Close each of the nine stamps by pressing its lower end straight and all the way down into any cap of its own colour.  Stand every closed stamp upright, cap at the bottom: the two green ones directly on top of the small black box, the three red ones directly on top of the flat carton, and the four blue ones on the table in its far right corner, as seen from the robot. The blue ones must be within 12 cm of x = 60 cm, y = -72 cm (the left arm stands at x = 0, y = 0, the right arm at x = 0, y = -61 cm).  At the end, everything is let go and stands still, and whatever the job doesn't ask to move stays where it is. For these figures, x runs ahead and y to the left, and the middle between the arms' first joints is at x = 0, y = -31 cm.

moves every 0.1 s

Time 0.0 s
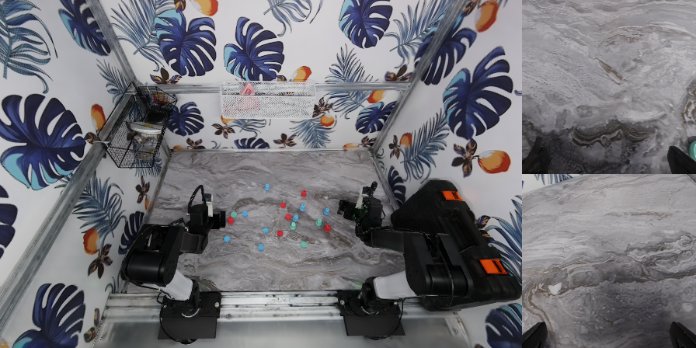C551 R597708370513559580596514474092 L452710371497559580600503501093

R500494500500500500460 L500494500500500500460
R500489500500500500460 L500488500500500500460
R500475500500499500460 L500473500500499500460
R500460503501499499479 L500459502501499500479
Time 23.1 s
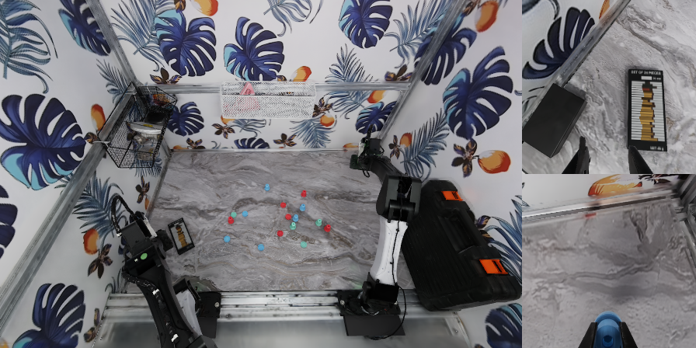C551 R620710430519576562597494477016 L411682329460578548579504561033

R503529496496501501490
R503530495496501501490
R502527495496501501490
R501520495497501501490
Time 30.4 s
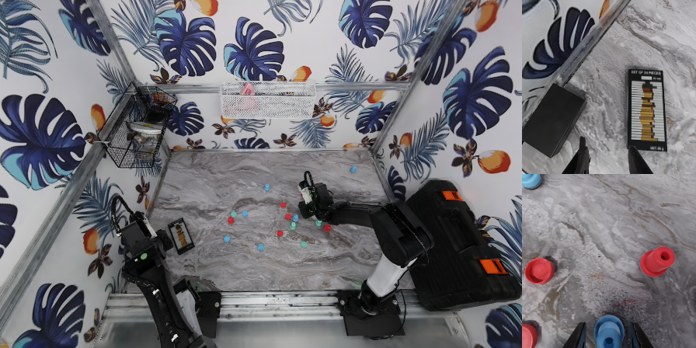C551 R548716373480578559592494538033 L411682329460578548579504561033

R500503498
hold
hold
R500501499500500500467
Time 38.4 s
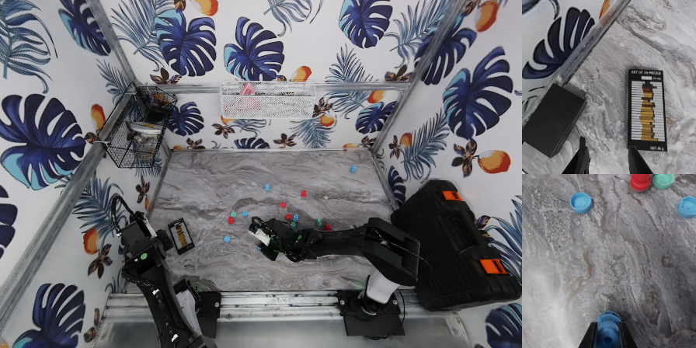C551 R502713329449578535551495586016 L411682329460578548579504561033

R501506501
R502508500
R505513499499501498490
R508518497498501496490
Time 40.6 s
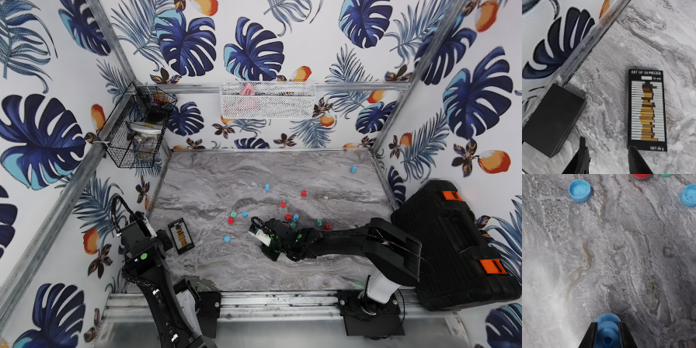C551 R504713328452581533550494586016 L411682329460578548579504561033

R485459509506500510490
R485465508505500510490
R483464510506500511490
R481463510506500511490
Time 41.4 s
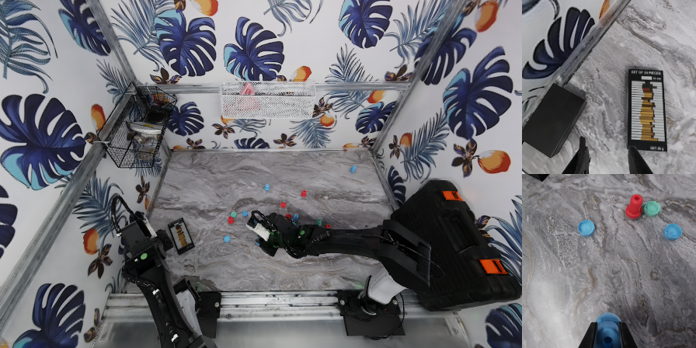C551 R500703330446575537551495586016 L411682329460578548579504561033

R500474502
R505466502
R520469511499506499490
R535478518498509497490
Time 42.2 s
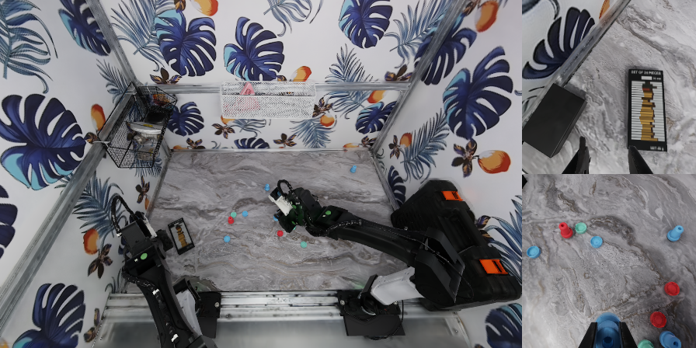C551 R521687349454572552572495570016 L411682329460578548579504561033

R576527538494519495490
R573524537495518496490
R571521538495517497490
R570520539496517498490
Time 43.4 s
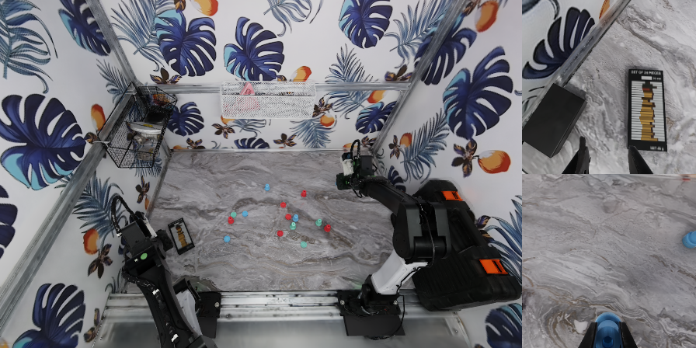C551 R591696396500576565600495506016 L411682329460578548579504561033

R567521548497519500490
R568523546496521500490
R562533538494520501490
R556542531493519501490
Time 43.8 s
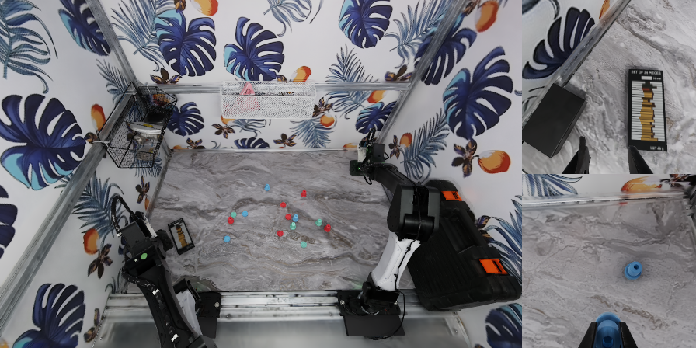C551 R612698414512574566599495487016 L411682329460578548579504561033

R538552517492514501490
R524558506492510501490
R511551499493506501490
R507540499496504501490
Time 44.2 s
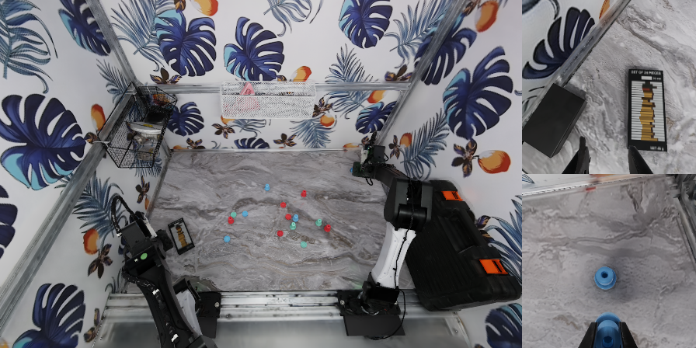C551 R619709418518577561597495478016 L411682329460578548579504561033

R504530499497503500490
R502528498497503500490
R502529496496502500490
R501530495495502501490
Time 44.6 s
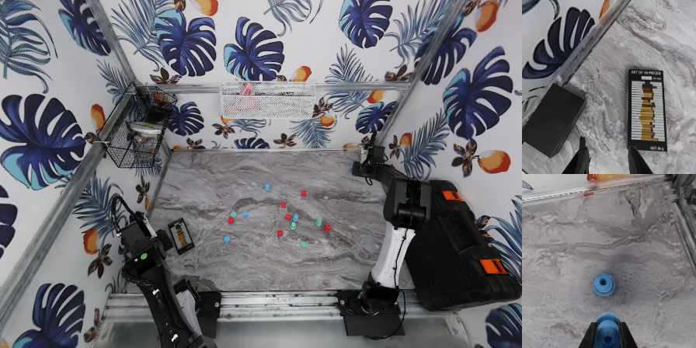C551 R620709419518575563597495477016 L411682329460578548579504561033

R501530493495502501490
R500530493494502501490
R500530493494502501490
R500530492494502501490
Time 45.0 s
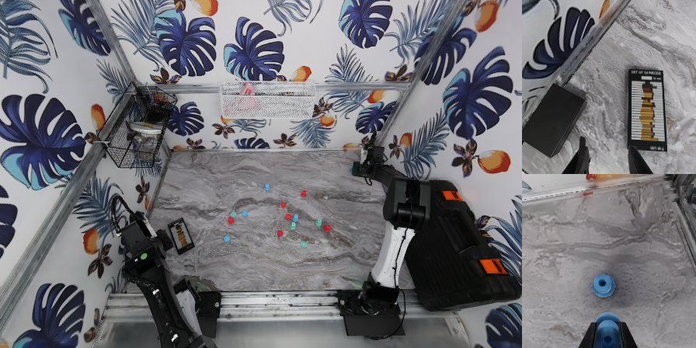C551 R620711419519576562597495477016 L411682329460578548579504561033

R500527492494502501490
R500518494496501500490
R501506498
hold
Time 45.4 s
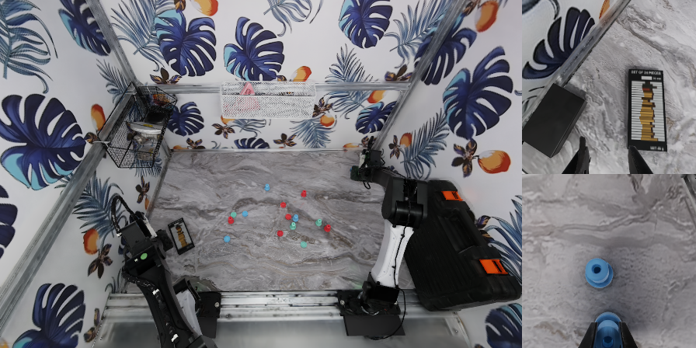C551 R620716417519579559597495476016 L411682329460578548579504561033

hold
hold
R499499500500500500532
R500499500500500500532
R500499500500500500525
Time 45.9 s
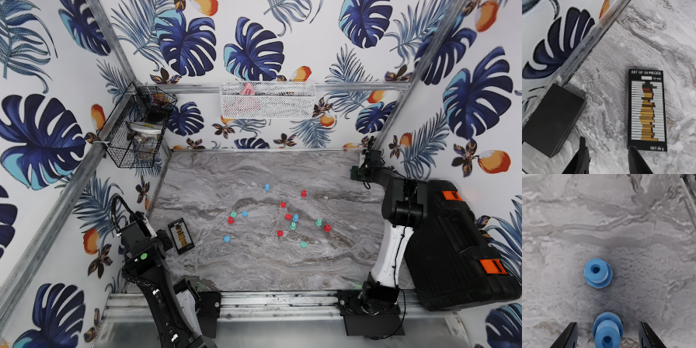C551 R620716417519579559597494476046 L411682329460578548579504561033

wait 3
R500498500
R500497500
R500491500
R499484500
R499467499
R499449501501499500500
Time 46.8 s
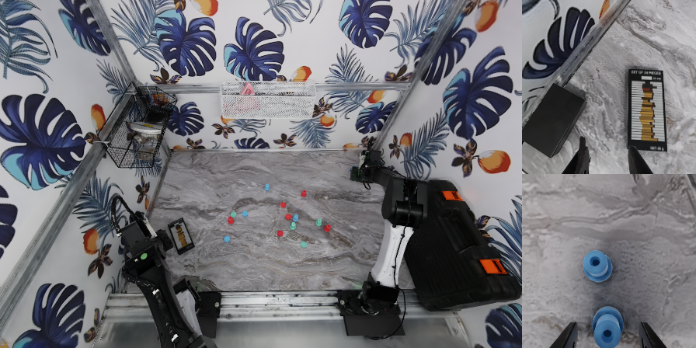C551 R620717416519581556597494476046 L411682329460578548579504561033

R492436498503495500500
R484428494505491499500
R465439480504484500500
R449456470503478500500
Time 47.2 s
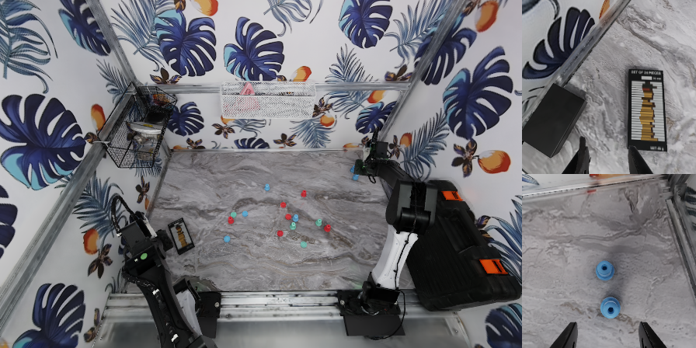C551 R617701413517578560598494481046 L411682329460578548579504561033

R430479458500471501500
R420492453499466501500
R418494454501464501500
R420489456504464501500
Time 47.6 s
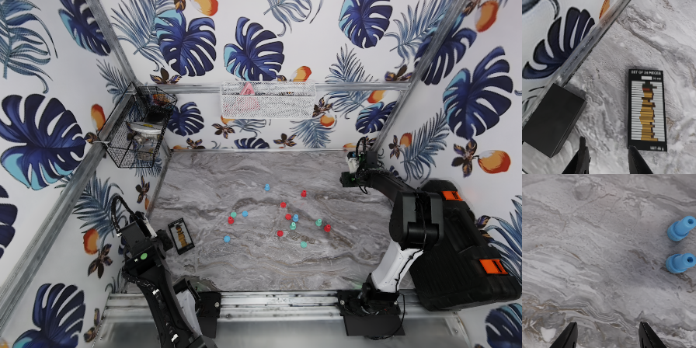C551 R595702396498582557599495511046 L411682329460578548579504561033

R421484459507464502500
R421483460508464502500
R422484459507464503500
R421487457506464503500
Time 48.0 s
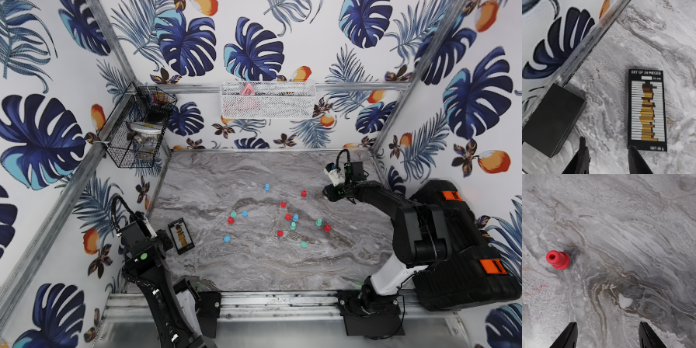C551 R573702381478582554590495544046 L411682329460578548579504561033

R423489456505465503500
R424490454505466503500
R431492458504469503500
R438494461504472504500
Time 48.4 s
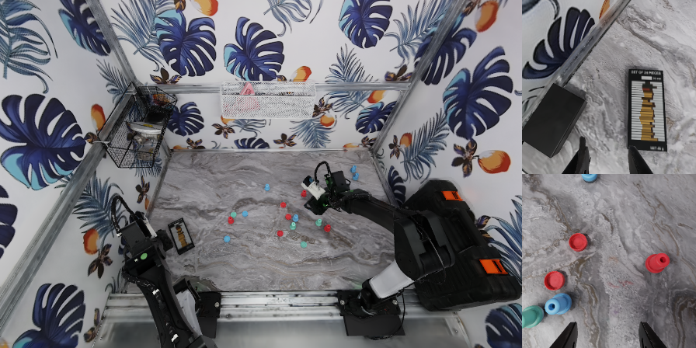C551 R552703367462581544571495570046 L411682329460578548579504561033

R452499471504477504500
R463504476504482504500
R477504487504488504500
R485504494503492504500
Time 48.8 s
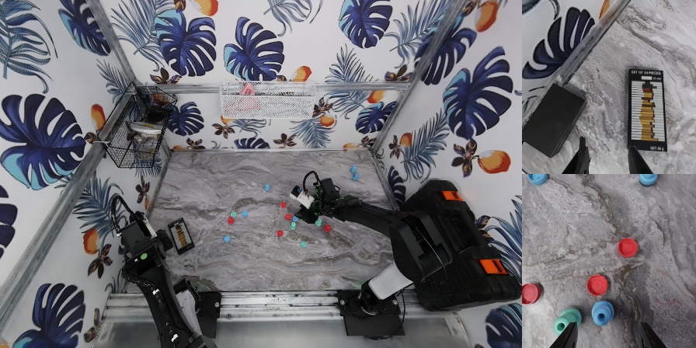C551 R543706361455580539560495580046 L411682329460578548579504561033

R490501498502494503500
R492500499501495503500
R493499497501495503500
R493498496500496503500
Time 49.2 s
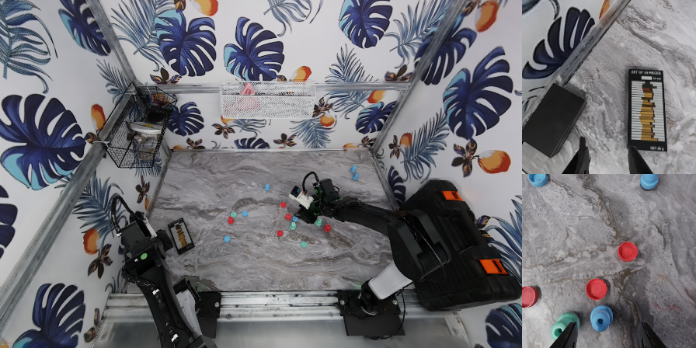C551 R542707361454579540559494581046 L411682329460578548579504561033

R493498496500496502500
R494498496500496502500
R494499496500496502500
R495499497500497502500
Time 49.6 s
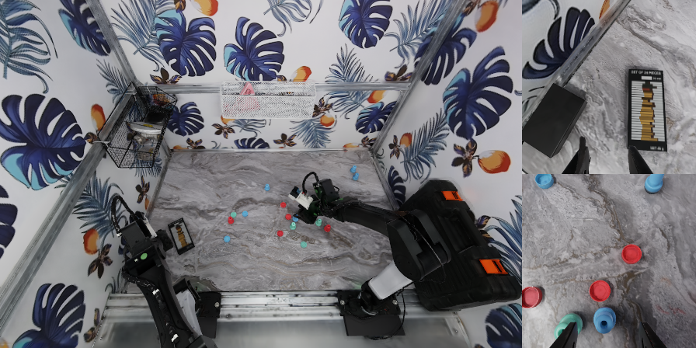C551 R541707361452579539557495582046 L411682329460578548579504561033

R497499498
hold
hold
hold
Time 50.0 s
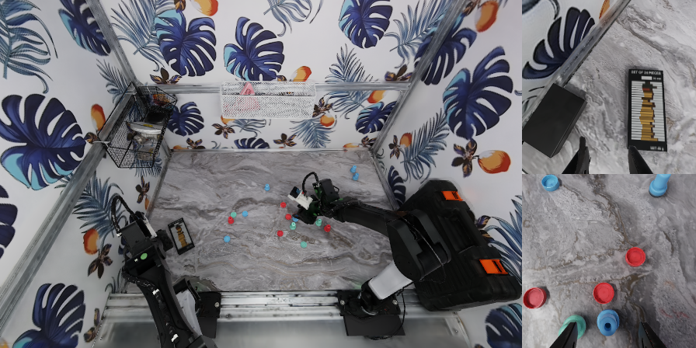C551 R540706360450578538556495583046 L411682329460578548579504561033

hold
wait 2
R501504500500501499486
R501508500500501499486
R501515500500501499492
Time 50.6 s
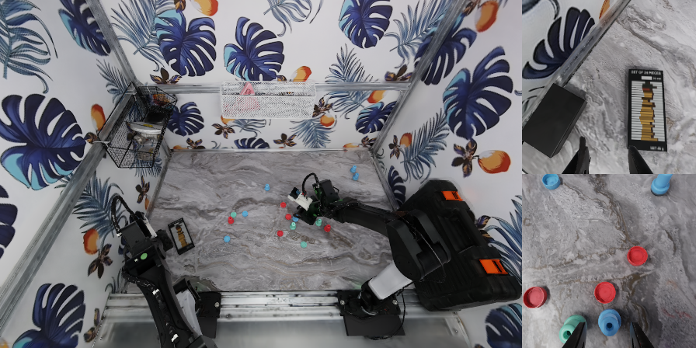C551 R540708360450578538556495583033 L411682329460578548579504561033

R501521501
R501521502
R501518503
R500512505
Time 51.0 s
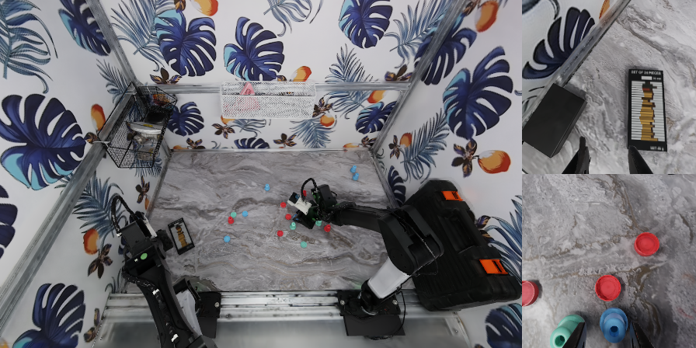C551 R541715359451579536555496583033 L411682329460578548579504561033

R500509506
R500507506
R500505505
R501503504
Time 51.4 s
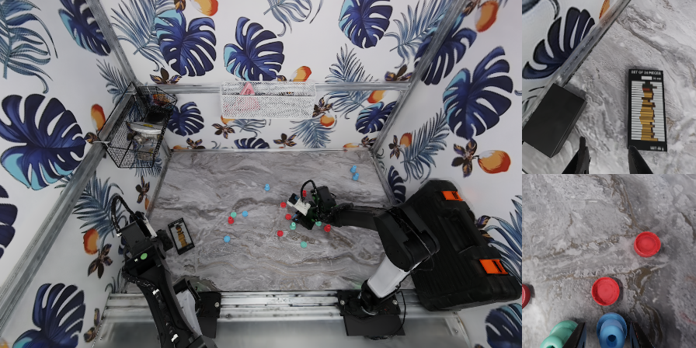C551 R540717360450578537556496583033 L411682329460578548579504561033

R501502503
R502502502
R502502501
R502502501
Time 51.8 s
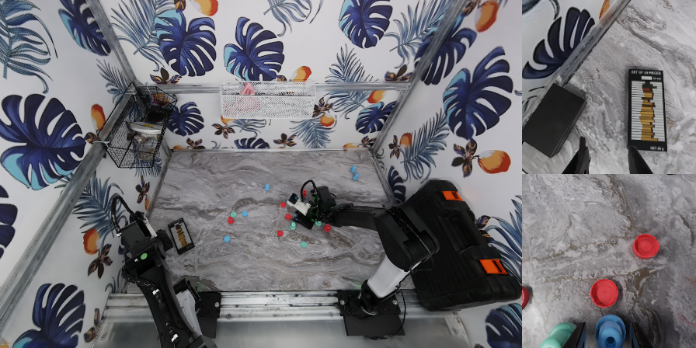C551 R540717360450578538556495583033 L411682329460578548579504561033

R502502501
R502502501
R502502501
hold
hold
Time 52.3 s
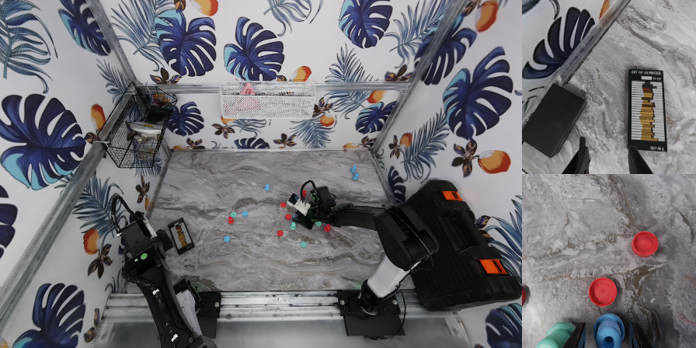C551 R541717360451578538556495583033 L411682329460578548579504561033

hold
hold
hold
R500500500499500501466
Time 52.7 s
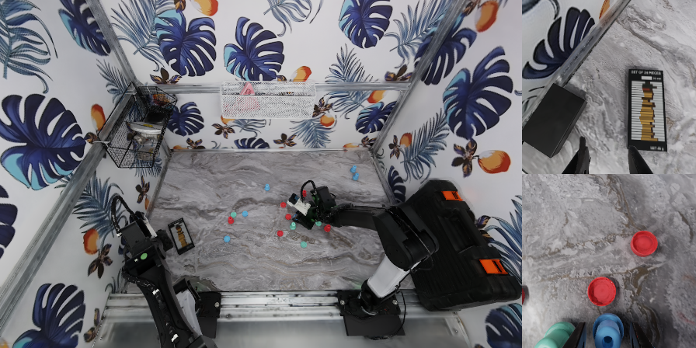C551 R541717360451578538556495582025 L411682329460578548579504561033

R500500500499500501467
R500500500500500500484
R500500500500500500484
R500500500500500500484
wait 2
R500492500
R500485500
R500466500
R500447500
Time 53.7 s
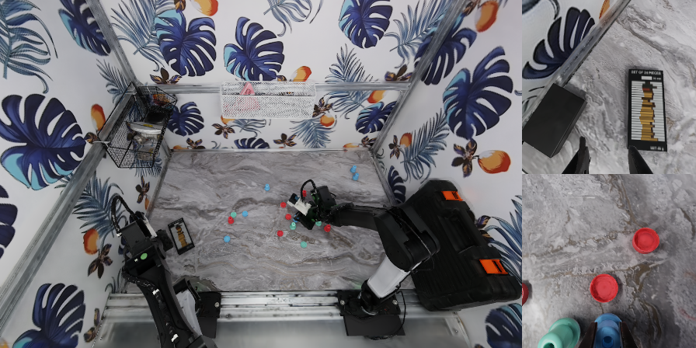C551 R541715359452580537556496583016 L411682329460578548579504561033

R492434500501499501490
R486433499
R470453487500498500490
R459470479498498499490
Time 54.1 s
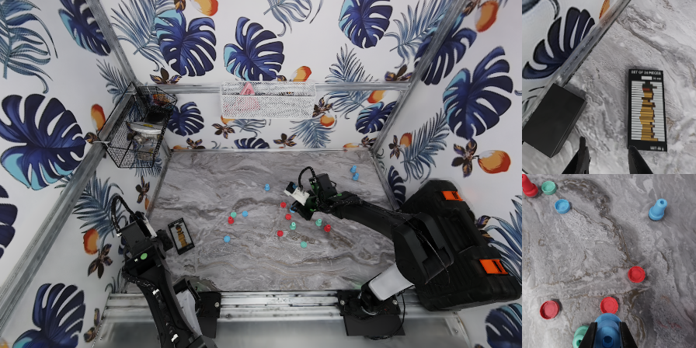C551 R534698360449577538554494584016 L411682329460578548579504561033

R442486473497498498490
R432492476499499499490
R423499480500501499490
R421505482501502500490
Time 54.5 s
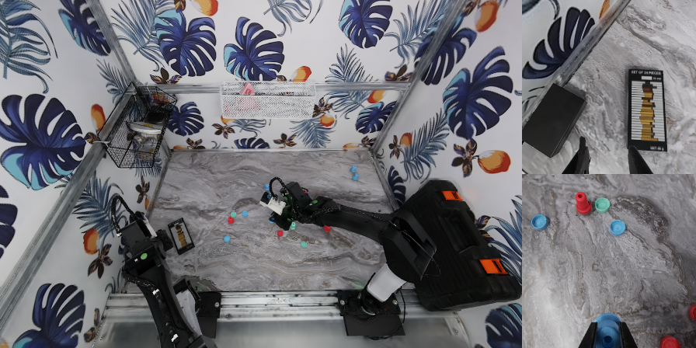C551 R511699348449580530547496588016 L411682329460578548579504561033

R418502486503503501490
R416497489504503503490
R420494491504503504490
R426495491504503504490
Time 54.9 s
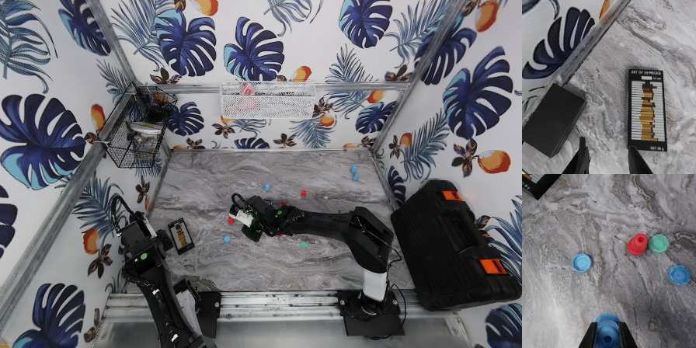C551 R484703339448581528543496590016 L411682329460578548579504561033

R443500494504503503490
R454504497503503502490
R474506501503503501490
R485505505503503502490
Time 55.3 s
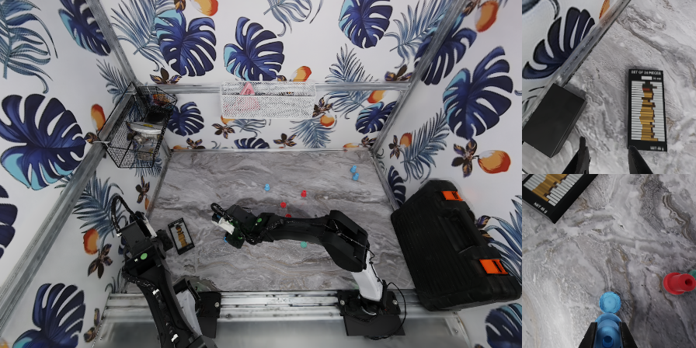C551 R471708336448581529543496590016 L411682329460578548579504561033

R493498507503503502490
R493493507503503503490
R494493506503502502490
R495493505503501502490
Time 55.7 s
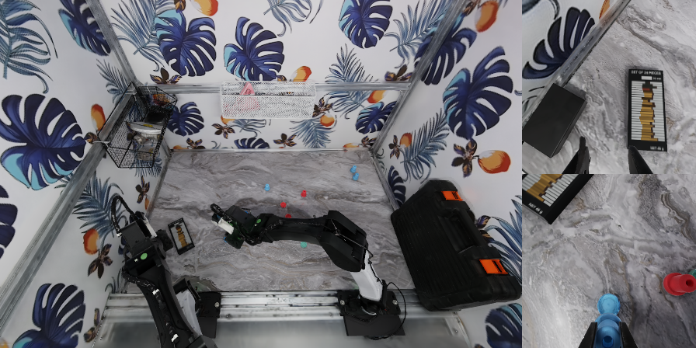C551 R471709336448580530545496589016 L411682329460578548579504561033

R495493505503501502490
R495493505503501502490
R495494504502501502490
R495494503
R496495502
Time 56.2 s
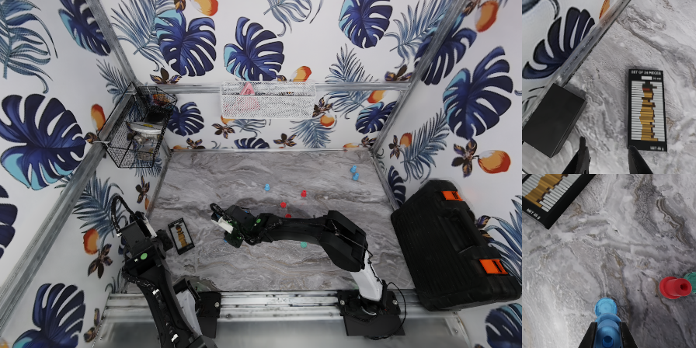C551 R470708337448579532546495589016 L411682329460578548579504561033

R497497501
hold
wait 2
R498502499
R496505500
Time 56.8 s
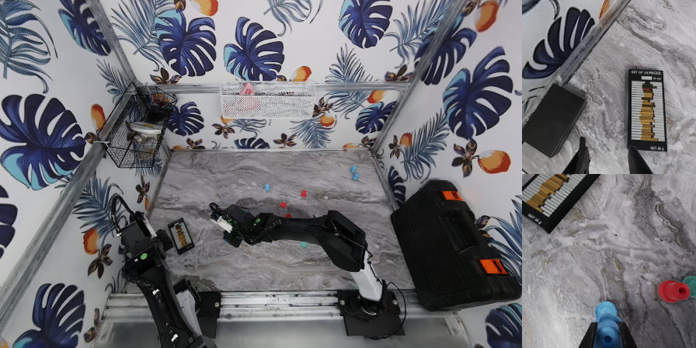C551 R469707338447579532546495589016 L411682329460578548579504561033

R495509500
R495513500
R497513500
R498512501
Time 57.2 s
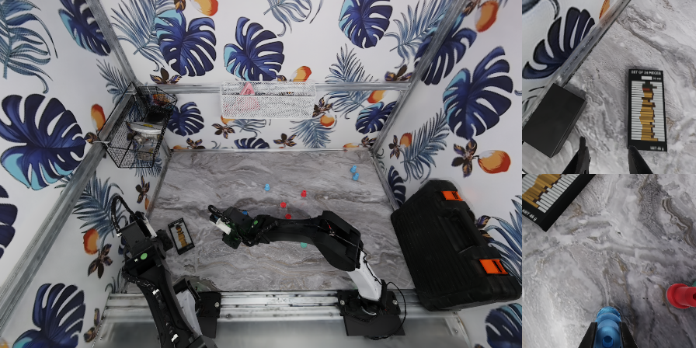C551 R468711338447579531546495589016 L411682329460578548579504561033

R499509501
R500507501
R502507500
R503506499
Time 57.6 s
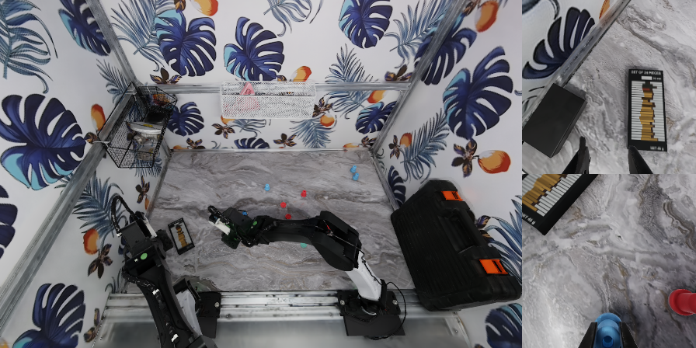C551 R466712338446578532546495589016 L411682329460578548579504561033

R504507499
R504507499
R505507498
R505507498
R505507498
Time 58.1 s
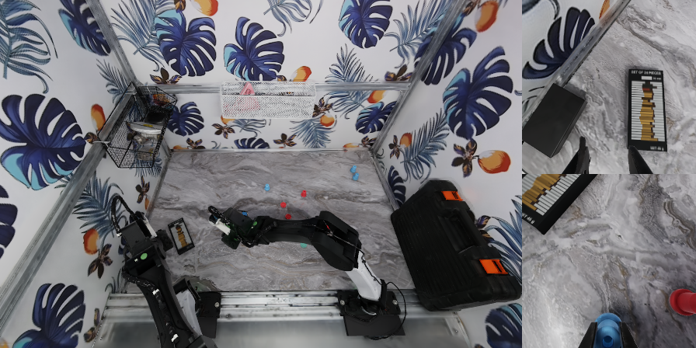C551 R467713338446578532546495589016 L411682329460578548579504561033

R504505499
R502502500
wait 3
R501501500
R501502500
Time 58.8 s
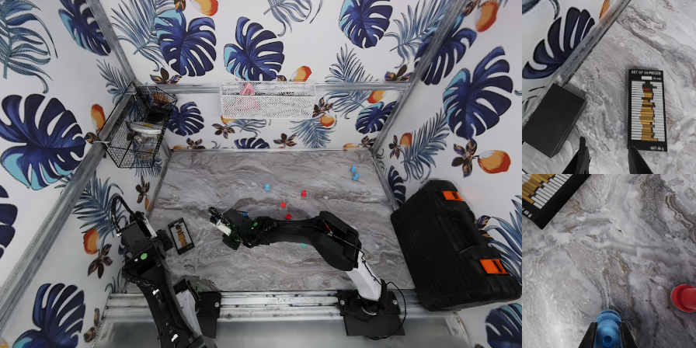C551 R467714338447579532546495589016 L411682329460578548579504561033

R501504501
R500504501
R499505501
R500507501
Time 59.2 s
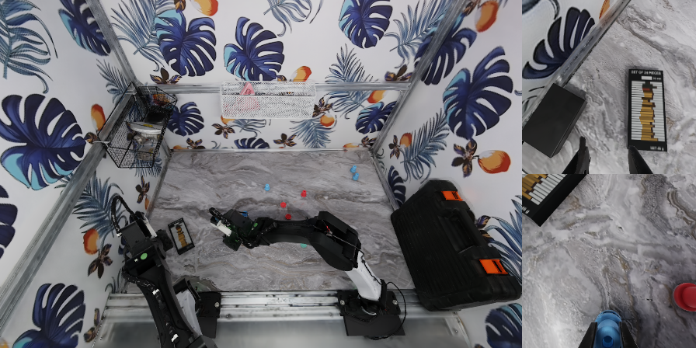C551 R468715338447579532546495589016 L411682329460578548579504561033

R503514499499500498490
R507520498498500496490
R507519497498500496490
R507516498498500496490
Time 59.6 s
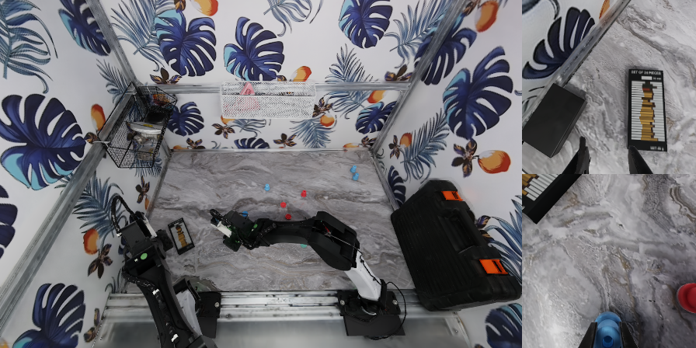C551 R467717338447578532546495589016 L411682329460578548579504561033

R507514497498500496490
R508514497498500495490
R508514497498500495490
R508514497498500495490
R508514497498500495490
R508514497498500495490
R499496501500500500490
R492478504503500505490
R492463504503500505490
R492449504502500505490
R492450504502500505490
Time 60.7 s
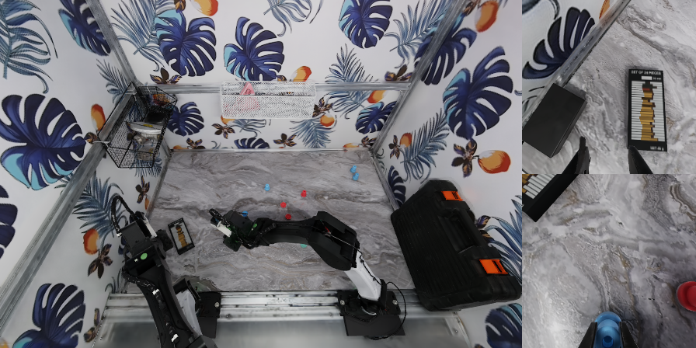C551 R468716337449580531546495589016 L411682329460578548579504561033

R491451504503500506490
R489453505504500508490
R488452506505500509490
R486451506505500510490
